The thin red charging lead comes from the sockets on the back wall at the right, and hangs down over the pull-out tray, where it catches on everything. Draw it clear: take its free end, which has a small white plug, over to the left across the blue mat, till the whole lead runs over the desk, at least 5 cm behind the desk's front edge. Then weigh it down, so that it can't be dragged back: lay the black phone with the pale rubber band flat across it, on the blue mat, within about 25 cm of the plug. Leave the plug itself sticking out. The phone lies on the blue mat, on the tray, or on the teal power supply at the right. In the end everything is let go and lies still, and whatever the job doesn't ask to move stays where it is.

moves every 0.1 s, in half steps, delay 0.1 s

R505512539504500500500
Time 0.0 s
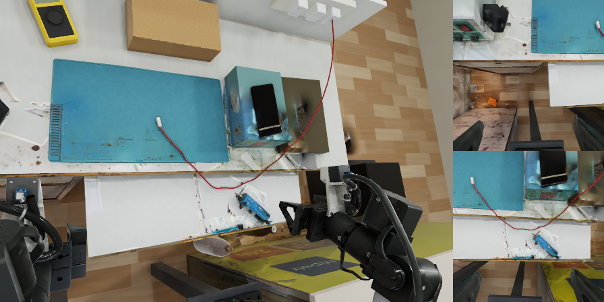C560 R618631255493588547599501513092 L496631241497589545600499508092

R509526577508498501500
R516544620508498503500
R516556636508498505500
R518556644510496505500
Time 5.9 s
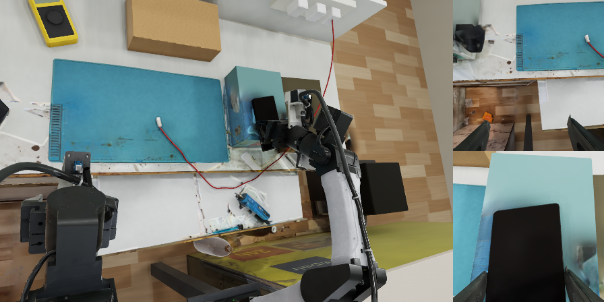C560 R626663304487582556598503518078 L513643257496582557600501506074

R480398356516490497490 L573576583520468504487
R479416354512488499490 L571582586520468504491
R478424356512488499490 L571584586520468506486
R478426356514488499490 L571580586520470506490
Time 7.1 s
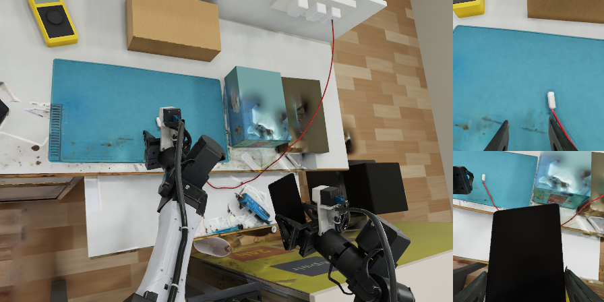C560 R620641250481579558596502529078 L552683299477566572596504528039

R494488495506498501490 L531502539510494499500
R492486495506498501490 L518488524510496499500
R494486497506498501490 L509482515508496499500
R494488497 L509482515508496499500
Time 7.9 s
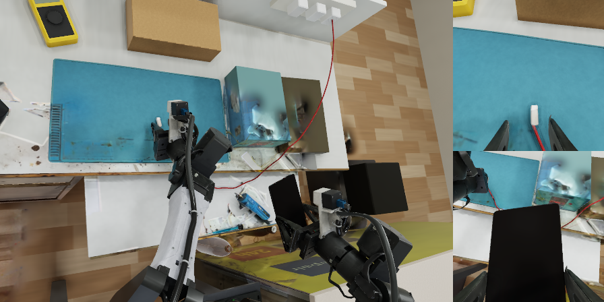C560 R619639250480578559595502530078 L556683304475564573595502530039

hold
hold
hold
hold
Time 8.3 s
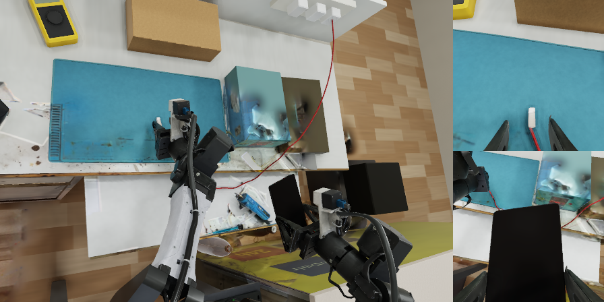C560 R619639250480578559595502530078 L556683304475563574595502531039

L501512508
L505522516
L503532512
L501534508
L498530504
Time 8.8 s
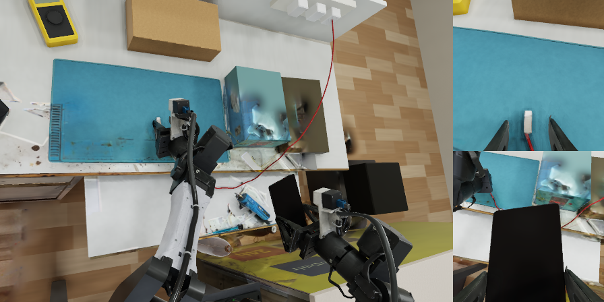C560 R619639250480578559595502530078 L557687306475563574595502531039

L496532500
L492530495
L491528491
L489526489
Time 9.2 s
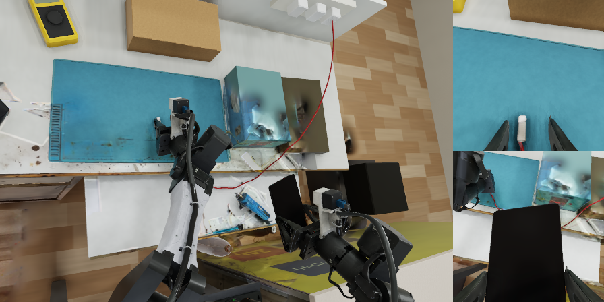C560 R619639250480578559595502530078 L558688308476562575595500531039

L489524489
L489524489
L491516491
L494508497
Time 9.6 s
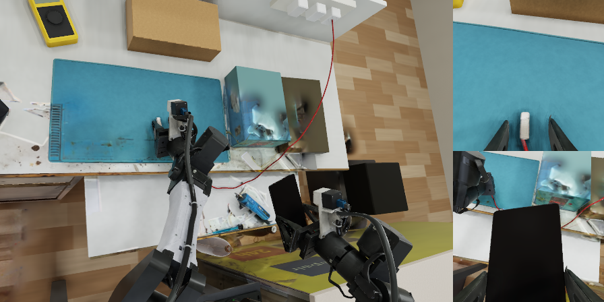C560 R619639250480578560595502530078 L557690306475563574595502531039

L496504500
hold
L500504498
L500504498
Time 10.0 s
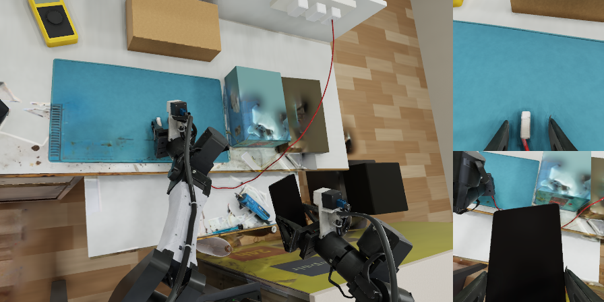C560 R619639250480578560595502530078 L557690307475563574595502531039

L500504498
L500504498
L500504498
L500504498
L502504498
L500504498
L500502498
L500504498
L502502498
L502502498
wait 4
L500500498
L500496498
L500496498500500500461
L500496498500500500461
L502496500500500498486
L502496500500500498492
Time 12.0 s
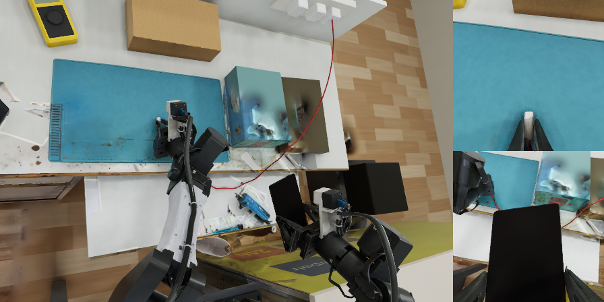C560 R620639250480578560595502530078 L557690306474562574595503531009

L502496500500500498492
L502496500500500498492
L503456492504504498492
L503416484508508501492
L504364474518512502492
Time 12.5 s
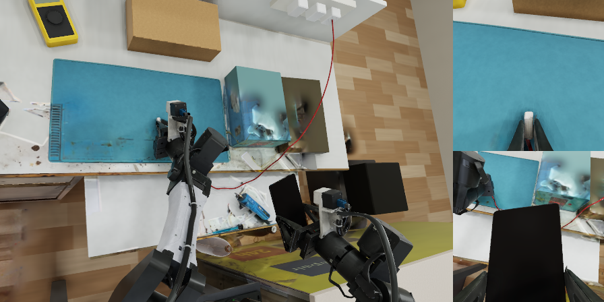C560 R620639250480578560595502530078 L556690304475564572595504530009

L508314475530516503492
L515278471540518501492
L515270465544520502492
L507280460546520504492
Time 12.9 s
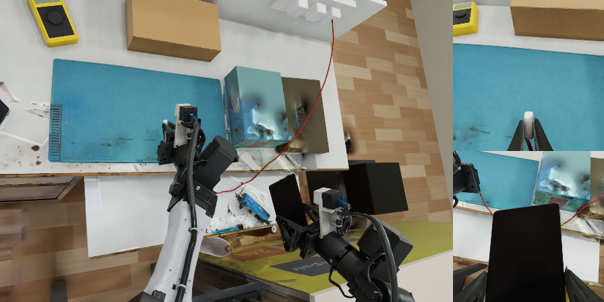C560 R620639250480578560595502530078 L558666299482555581598501521009

L502292458543518508492
L490298453541516508492
L480296450541516508492
L458298448542514506492
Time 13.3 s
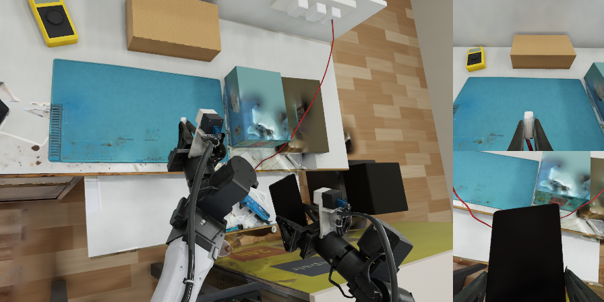C560 R620639250480578560595502530078 L557640292490540591599501511009

L447302445540514503492
L419322457536508503492
L388340470530502503492
L369388511522490504492
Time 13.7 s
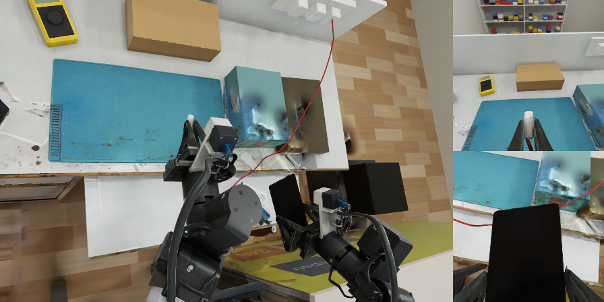C560 R620639250480578560595502530078 L546616286494525597600501506009

L366418542516486501492
L373448571512480499492
L382472590508476499492
L389492599504474498492
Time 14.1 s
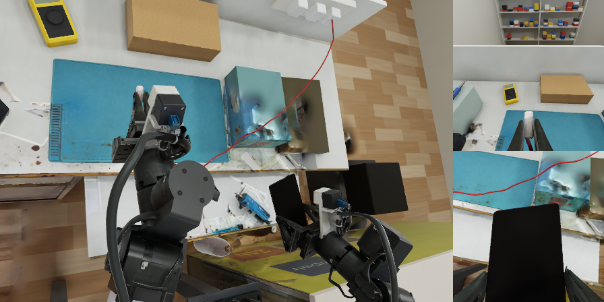C560 R620639250480578560595502530078 L523615296481526595598502519009

L385490600506472499492
L387496595506468497492
L392506591506466497492
L411536579503462494492
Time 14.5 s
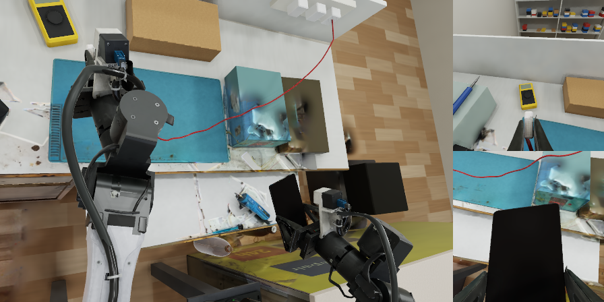C560 R620639250480578560595502530078 L507625314468532589595504532009

L420564567499458492492
L437584551497456490492
L450592540497454490492
L461594529499452488492
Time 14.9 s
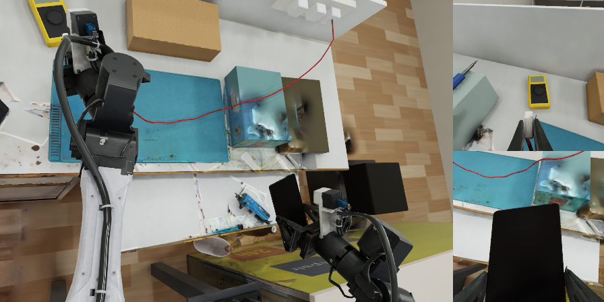C560 R620639250480578560595502530078 L499648324456544579588505546009

L470594525501452488492
L482596521501450486492
L494598520501450486492
L511584517505454486492
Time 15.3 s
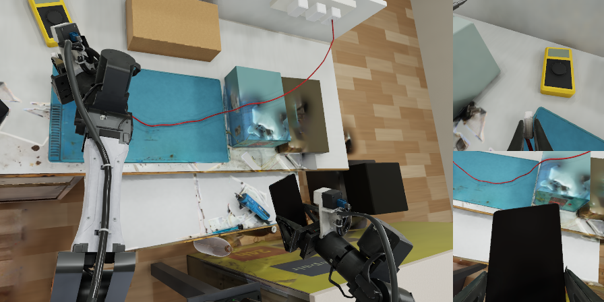C560 R620639250480578560595502530078 L496675325444557561577508563009

L517570514509458489492
L511534513517466491492
L505506516520472496492
L497490516520480500492
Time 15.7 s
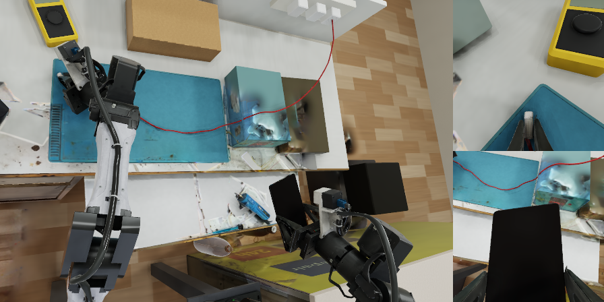C560 R620639250480578560595502530078 L499690325440563549567507574009

L497504514516486501492
R472512518500502500490 L497504512512490503527
R445522537500504500490 L499504510510494505527
R411544552496510502490 L499504508506494505518
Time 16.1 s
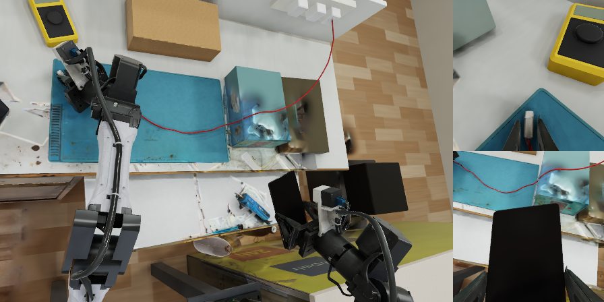C560 R615637254479574564594498533078 L498690326438561550565502576034

R403572556488520503490 L498504504504494504500
R402584560484528503490 L508464495504502504500
R410586562484532501490 L521424486504508504500
R414582565486534499490 L522384452502520502505
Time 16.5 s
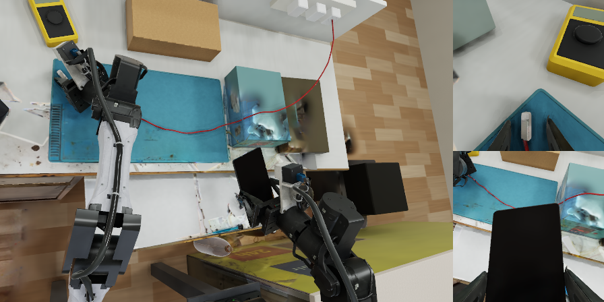C560 R593644266477574563594501533078 L499690325438561550565504576034

R414580567488532497490 L519342425502532498505
R414574569490532495490 L504316404505542494512
R411554575498530496490 L491306397509548493509
R408536582504528496490 L478328386505552492513
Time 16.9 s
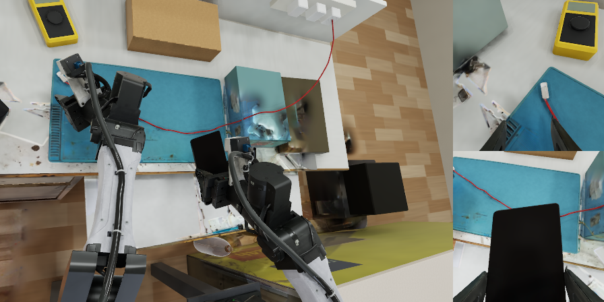C560 R574658277483579559597502524078 L502673308450566556577506563048

R406532582506526497490 L466352381501552492509
R409536580504524496490 L468370379497554494513
R411538577504524496490 L479376378497556494508
R432528562504520496490 L488392405501550494508
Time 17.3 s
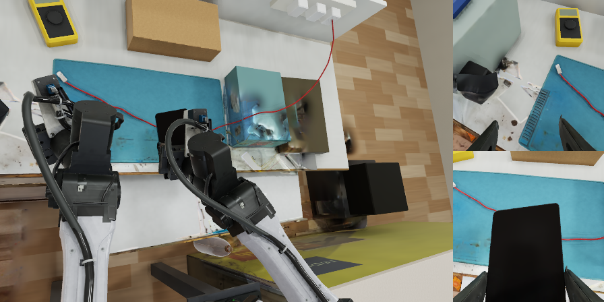C560 R555665291488579560598502517078 L494656286467573560589503544064

R454518548504518496490 L496406429504542496500
R486506527505514494490 L505436464508530499500
R505498514505512494490 L507454487510520501500
R514498505505508494490 L504460496510512503500
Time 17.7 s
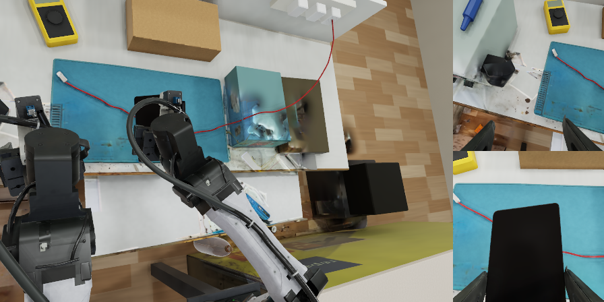C560 R547668296490578561599503512078 L494649277479575562595501531068

R512500503503506492490 L498460496510508503500
R512502501503506492490 L496460496512504503500
R512502501503506492490 L494458495512502503500
R510502501501504494490 L494462495512502503500
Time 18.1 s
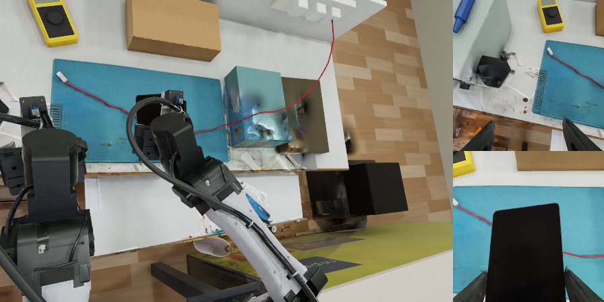C560 R548667297492578562599502510078 L494648277481575563596501528068

R506502501 L496470498508500503500
L498484502
L500492504
L498492504
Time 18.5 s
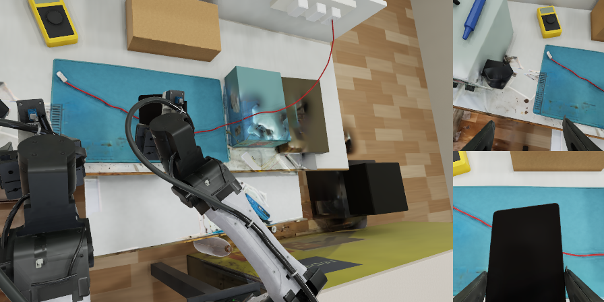C560 R549667297495578562600500509078 L494645276481573565596501527068

L498492504
L500492504
L500494504
L500498504
L500500502
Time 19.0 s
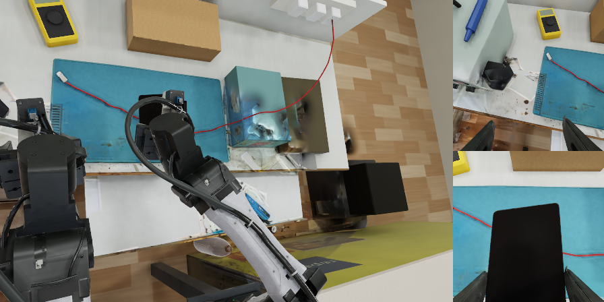C560 R549668297495578562600499509078 L494644277481573566596501527068

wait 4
R478526524500504500490
R454552548500508500490
R436582569500512500490
R431596574498514500490
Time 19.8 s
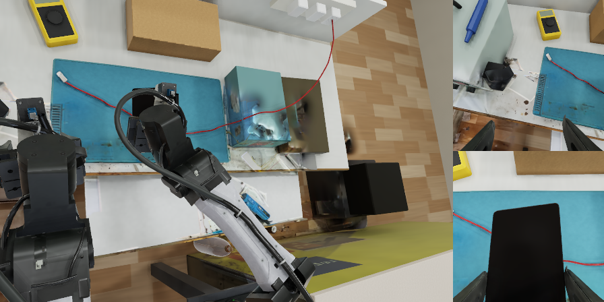C560 R542674304496578562600500507078 L494644277481572566596501527068

R453574558500514500490
R474548540504512500490
R492524521506508501490
R497516514506506501490
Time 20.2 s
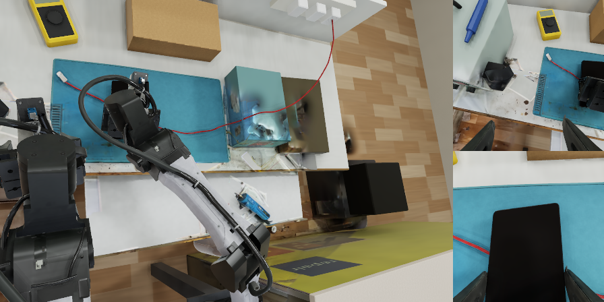C560 R536688311499580561600499503078 L494644277481572566596501527068

R499520510506504501490
R501532506
R504530500
R511534493496502496490
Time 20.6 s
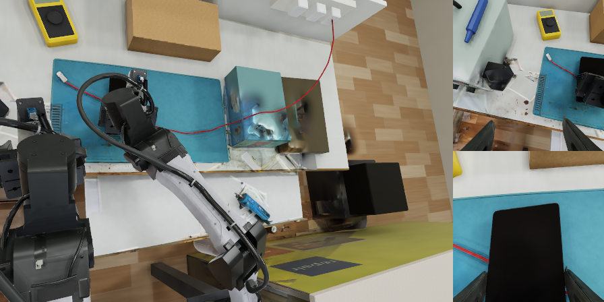C560 R534687313497577564600502502078 L494644277481572566596501527068

R511534491496502496490
R511532491496502496490
R511528491496502496490
R511526493496502496490
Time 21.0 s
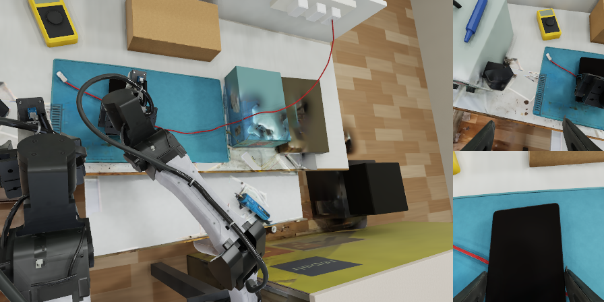C560 R534689313498577564600501502078 L494644277481572566596501527068

R508520495
R506510497
R504506498
R504504500
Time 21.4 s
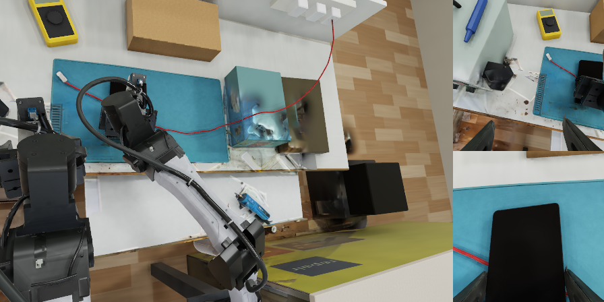C560 R535691312499578563600500501078 L494644277481573566596501527068

R504504500
R504504500
R502504498
R502504498
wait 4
R500502498498500500515
R500502498498500500515
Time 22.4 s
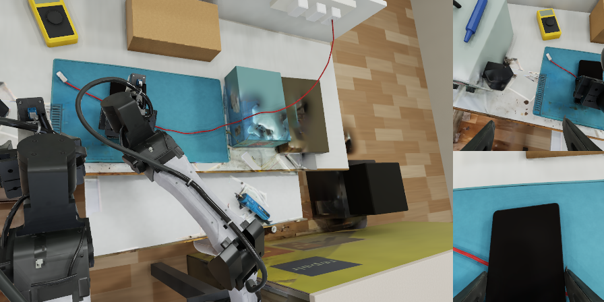C560 R535691312500577563600500501078 L494644277481573566596501527068

R500502498498500500513
hold
hold
hold
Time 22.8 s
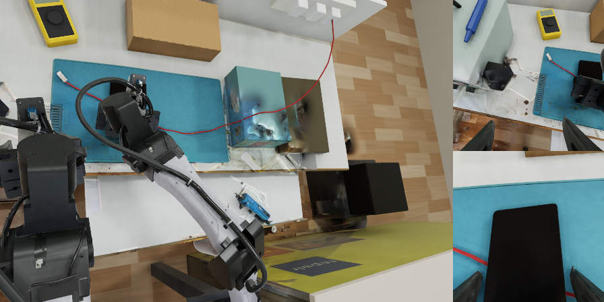C560 R535691312500578563600499501091 L494644277481573566596501527068

R498484500
R496468500
R495436484
R495406469506498505500
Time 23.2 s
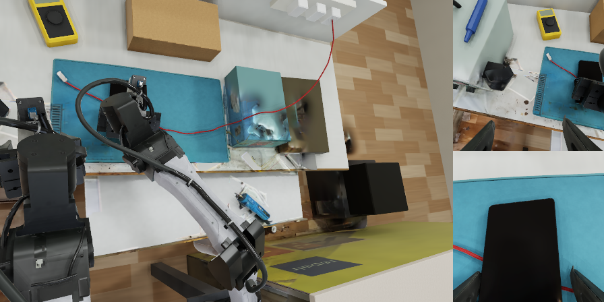C560 R537692310502580560600497500091 L494644277481573566596501527068

R515376445507498507500
R537348425511496509500
R565344417513494509500
R582356417513494509500
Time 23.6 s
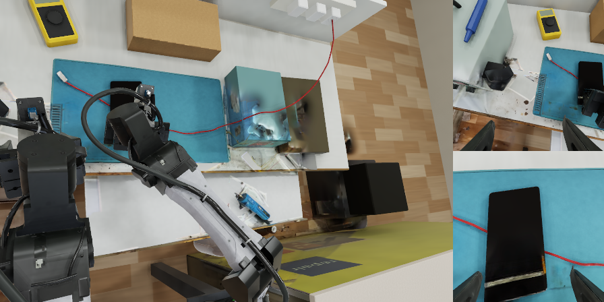C560 R543678298502581559600497502091 L494644277481573566596501527068

R585382419509492507500
R585398423508490505500
R573420442506492505500
R560434455506492505500
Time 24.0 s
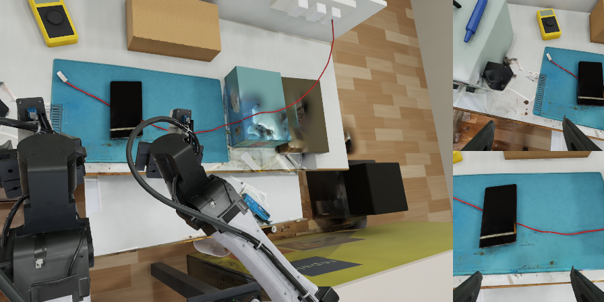C560 R556663284498579561600498505091 L494644277481572566596501527068

R534456477504494502500
R519474488
R508480497
R508482499
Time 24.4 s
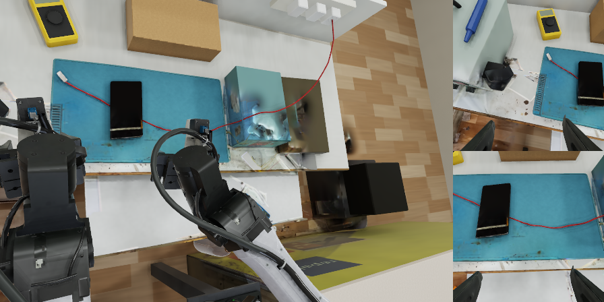C560 R559660281497579562600499506091 L494644277481572566596501527068

R508480499
R508480499
R508480499
R506484499
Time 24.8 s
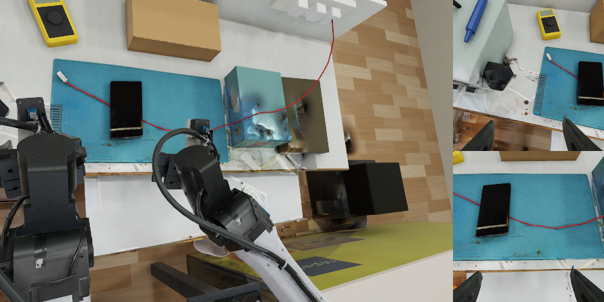C560 R560658281497578562600499507091 L494644277481572566596501527068

R502492498
hold
hold
hold
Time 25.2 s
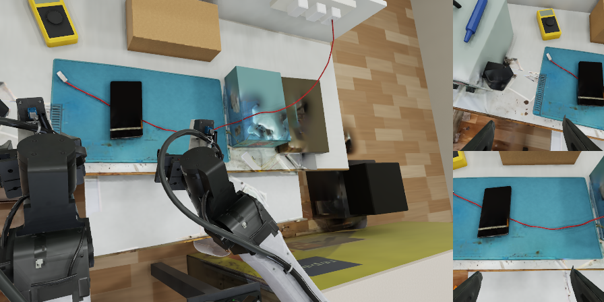C560 R560657281496578563600499507091 L494644277481572566596501527068

hold
hold
hold
hold
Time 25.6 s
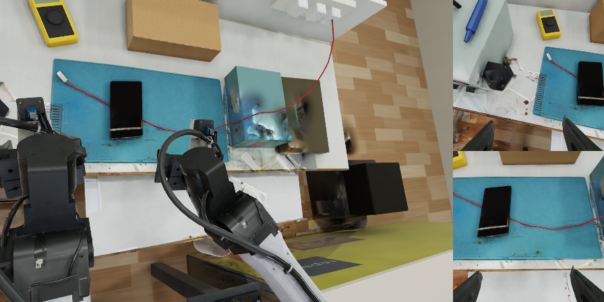C560 R560657281496578563600499507091 L494644277481572566596501527068

hold
hold
hold
hold
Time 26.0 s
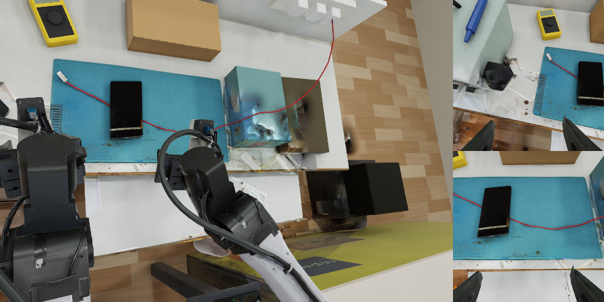C560 R560657281496578563600499507091 L494644277481572566596501527068

hold
hold
hold
hold
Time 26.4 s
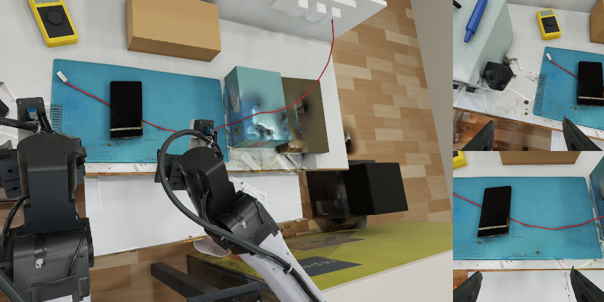C560 R560657281496578563600499507091 L494644277481572566596501527068

done
